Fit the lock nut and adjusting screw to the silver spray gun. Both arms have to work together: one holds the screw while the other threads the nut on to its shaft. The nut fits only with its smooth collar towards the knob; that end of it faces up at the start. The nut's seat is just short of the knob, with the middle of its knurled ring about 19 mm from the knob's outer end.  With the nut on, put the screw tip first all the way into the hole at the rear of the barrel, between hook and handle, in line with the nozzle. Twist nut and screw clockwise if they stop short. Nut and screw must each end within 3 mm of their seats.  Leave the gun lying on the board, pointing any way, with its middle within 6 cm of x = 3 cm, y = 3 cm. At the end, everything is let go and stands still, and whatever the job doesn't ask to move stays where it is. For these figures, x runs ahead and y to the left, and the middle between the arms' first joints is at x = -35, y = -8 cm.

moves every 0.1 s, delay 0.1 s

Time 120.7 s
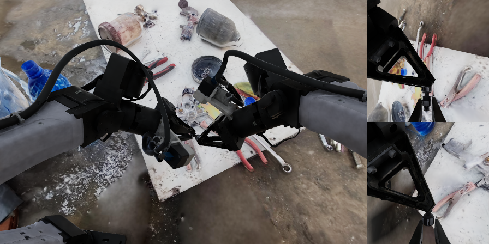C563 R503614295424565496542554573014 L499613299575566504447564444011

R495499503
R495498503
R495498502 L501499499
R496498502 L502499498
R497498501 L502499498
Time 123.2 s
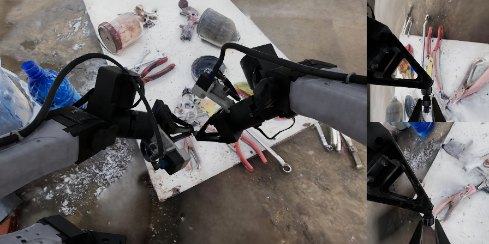C563 R502615298422561490539561569014 L499613301581556515454578458011

R498496493492497508490 L503498491507507493490
R498496494494498507490 L503498492505506495490
R498496494496498506490 L502499492503505497490
R498496494497499505490 L503498492502505497490
R498496494497499505490 L503498492501505498490
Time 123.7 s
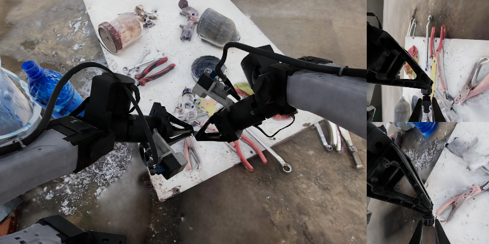C563 R502615298420558486536565567014 L499613301584552517457582463011

R498496494497499505490 L503499492501505498490
R499497494497499505490 L503498492501504498490
R499496494497499505490 L503498492501504498490
R499497494497499505490 L503499492501504498490
R499497494497499504490 L503499492501504498490
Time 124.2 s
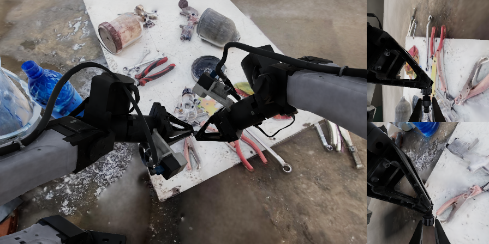C563 R502615298420558486535565567014 L499613301584552517457583464011

R498497494497499504490 L503499492501504498490
R499497494497499504490 L503499492501504498490
R499497494497499504490 L503499492501504498490
R499497494497499504490 L503499492501504498490
R499497494495499505490 L503499492503505496490
R499497494494498506490 L503499492505506495490
R498497494491498508490 L503500492508507493490
R498497494490497509490 L503500492511507492490
R498497493489497510490 L502500491512508491490
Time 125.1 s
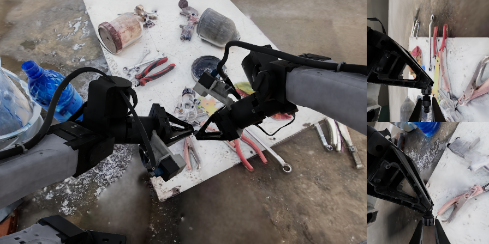C563 R502614298418555483533570564014 L499613301587545520461588472011

R497498493490497510490 L502501491512508491490
R498499493490497510490 L503501491512508491490
R498500493489497509490 L503503491511509492490
R498500493489497509490 L503503490511509492490
R498500493490497509490 L503503491512508492490
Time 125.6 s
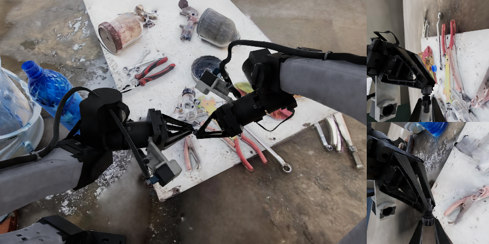C563 R502614298415545474525579556014 L499612301593530523472595490011

R498500493490498509490 L503503491512508493490
R498501493490498509490 L503504491511508493490
R497499493488498510490 L503502491512508493490
R497498493487499511490 L503502491513508493490
R496499494488500510490 L502501492512507494490
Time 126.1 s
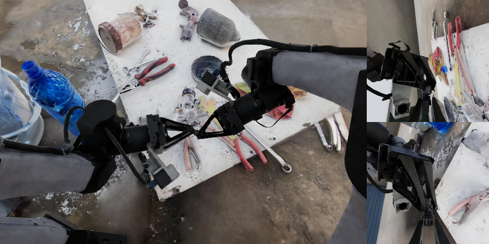C563 R502614298413537467517585550014 L499612301597515521483598507011

R496499495489500509490 L502502493510506495490
R496498495491501507490 L502501494507505498490
R496499496494502506490 L502501494504504499490
R496498496495502505490 L502500495504503500490
R497498496494502504490 L503500495504503500490
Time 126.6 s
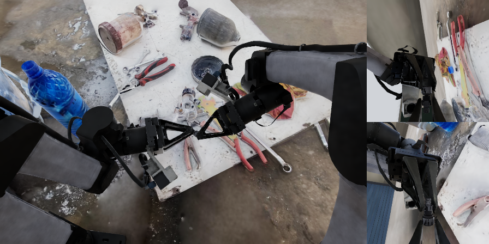C563 R502614297412531464512588546014 L499613301598510520488598514011

R497498495494502504490 L503500494504503500490
R497498495494502504490 L503501494504503500490
R497498496494502504490 L503501495504503500490
R497498495494502504490 L503501495503503500490
R497499496493502503490 L503501494503503500490
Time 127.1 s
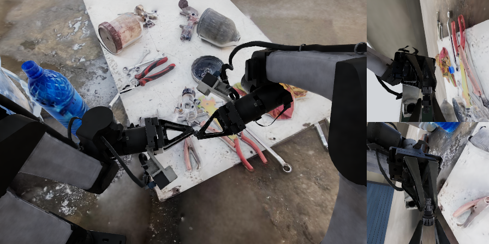C563 R502614297412531464512588547014 L499612301598509519488598514011

R497499496493502503490 L503501495503503500490
R497499496493502503490 L503501495503503500490
R497499496493502503490 L503501495503503500490
R497498496494502503490 L503501495503503500490
R497498496494502503490 L503501495503503500490
R498499496494502503490 L501501496503503501490
R500499496494502503490 L500501497503503501490
R502500496494502503490 L499501498503503500490
R504499496495503503490 L498499500504502500490
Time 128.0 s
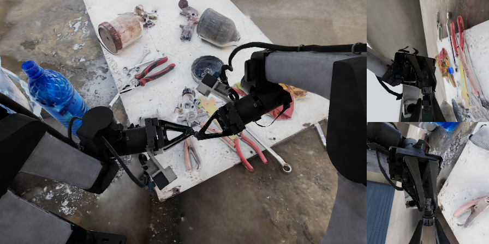C563 R502614297412531463511588546014 L499613300598510518488598514011

R504499497495503503490 L499499500504502500490
R504499497494503502490 L499500500504502500490
R504499497494503502490 L500500500504502500490
R504500498494503502490 L500501500503501500490
R504500498494503502490 L500501500503501501490
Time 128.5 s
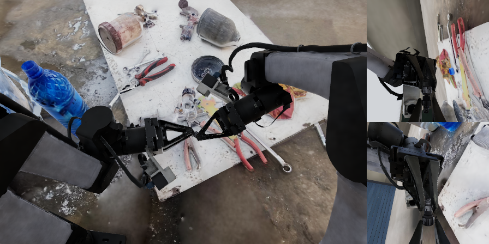C563 R502614297412530463510588546014 L499612300598509517489598515011

R504500498495503502490 L499501501503501501490
R504500498495503502490 L499501502503500501490
R504500498495503502490 L499500502504500500490
R504500498495503502490 L499500502503500500490
R504500498495503502490 L499501502503500500490
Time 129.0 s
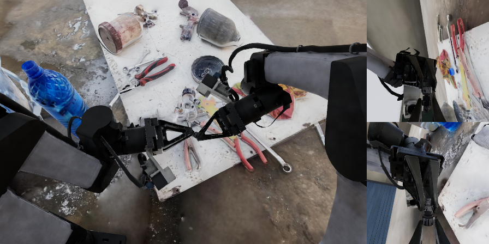C563 R502614297412529463510588546014 L499613300598509517488598515011

R504500498495503501490 L499501501503500500490
R504500498495503501490
R504500498495503501490 L499502502
R504501498495503501490 L499502501
R504501497495503501490 L499502501
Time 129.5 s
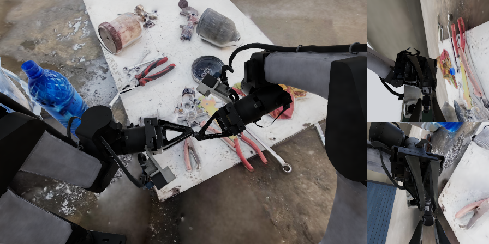C563 R501614297412529463509588546014 L499612300598509517489598515011

R504501497495502501490 L499502501502500501514
R504501497495502501490 L499502501502500501512
R504501498496502501490 L499502502502499501509
R505502497497501499490 L499502506501497501500
R505502496 L498503508501495501500
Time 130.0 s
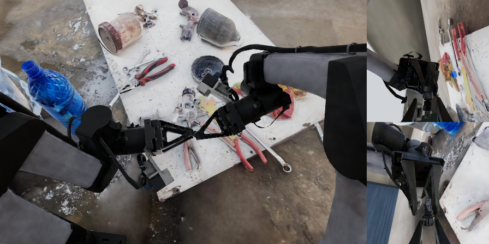C563 R501613297410526464508590544014 L499612298599508512490598517023

R506503496 L498503508501495501500
R506503497498501498490 L488501515500494501500
R506502497498501498490 L478499522499494502500
R506502496497501498490 L469499528488488504510
R506502496497501498490 L467497529479483506510
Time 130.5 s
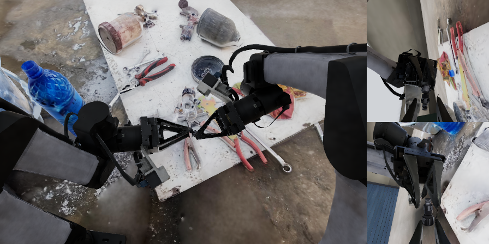C563 R501613297410526464508590543014 L494613302598511514487599509027

R506502496 L472498526473479507515
R506503496 L476499527471476508510
R506503496 L478504529469472510512
R506503496 L476507531468470513507
R509505497499501497490 L475509532467468515507
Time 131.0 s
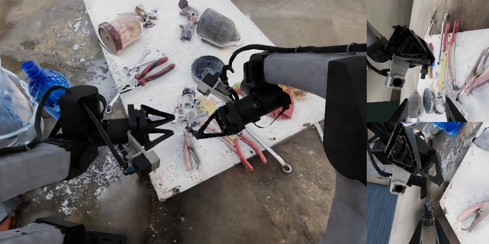C563 R501613297410526464509590543014 L487612305592532522479589460048

R511508499501502496490 L473509533468467516500
R513512501503502493490 L472510533468467518500
R517514503505503491490 L471512531468467520500
R520513503505504489490 L471512530469468522500
R521511503506504488490 L470517528468468524500
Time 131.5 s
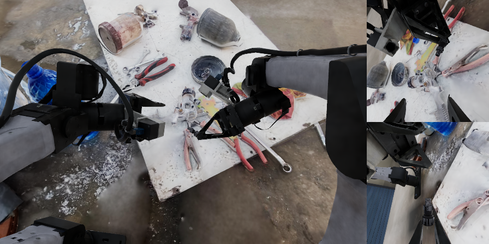C563 R503619299411531468513586548014 L480613312574562527484554418052

R521510503506504488490 L471520526469469526500
R521511503506504488490 L470520525470469528500
R521512503506505488490 L469521524471470530500
R521512503507505488490 L467523523472470532500
R520510502506504489490 L470533520479476528500
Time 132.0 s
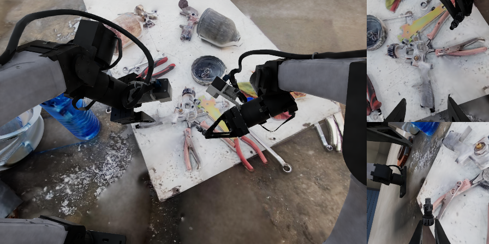C563 R508625303413544477524578557014 L474616318544589509503508400052

R519509502505504489490 L474542516486481523500
R516507501504504491490 L478541508491487517500
R515505499503503492490 L482536504495492513500
R512501498502503494490 L486526503498496510500
R511500499502502495490 L486523497497497509500
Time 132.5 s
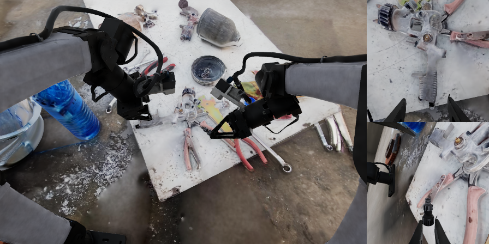C563 R511628304416551481531574560014 L470625323531595506517501402052

R510498498501502496490 L486523493495498509500
R509497498501502496490 L486522492495498509500
R509497498501502496490 L486521493495498509500
R509497498501502497490 L486521493495498509500
R508497498502501497490 L487521493496499509500
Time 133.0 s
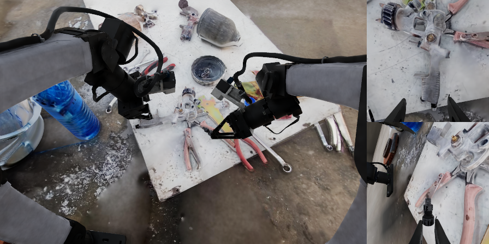C563 R511629304416551482532574560014 L470625324531595506518501402052

R508497498502501497490 L487521493496499509500
R508497498502501497490 L487520492496499509500
R508497498502501497490 L486520492495499508500
R508497498502501497490 L486520493495498508500
R508497498502501497490 L486520493496498508500
R508497498502501497490 L486520493496498508500
R507497498501501497490 L486520493495499508500
R505498499 L486519493496499508500
R503500499 L486519494496499508500
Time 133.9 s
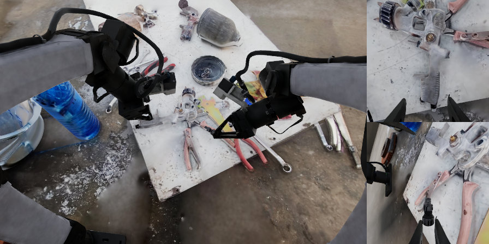C563 R513628304417554484534572561014 L470626323531595506518501402052

R502501499 L486519493496499508500
L486518494496499508500
L486519493496499508500
L486519494496499508500
L486519493496499508500
L486519493496499508500
L486519493496499508500
L486519493496499508500
R500500500 L500500500500500500500
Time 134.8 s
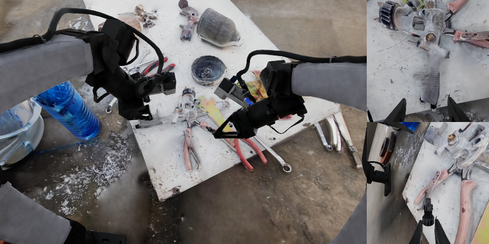C563 R513628304418554483535572561014 L470627323530595506518500402052

L500500500500500500500
L501498501
L500498501
L500498501
L500498501
L500498501
L500498501
L500498501
L500498501
L500502501
L499505501500500501500
L497511499499501502500
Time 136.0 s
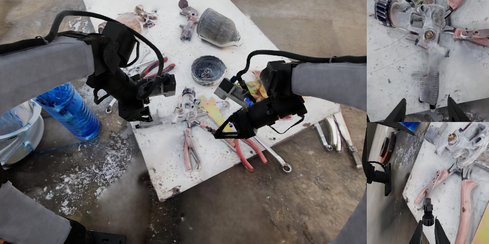C563 R513628304418554483535572560014 L470627323530595506518501402052

L496515497498501503500
L495519496497501504500
L495518495496501504500
L494518495496501504500
L493517495497501504500
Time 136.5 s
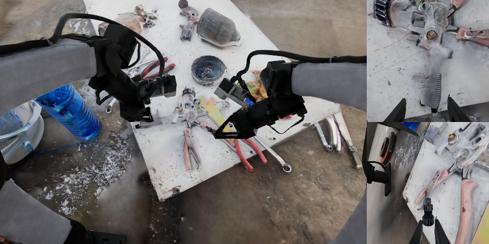C563 R513628304418554483535572560014 L470629324530595506518500402052

L493518495497501505500
L493519495497501505500
L493518495497501505500
L493516495497501505505
L493513495498501504505
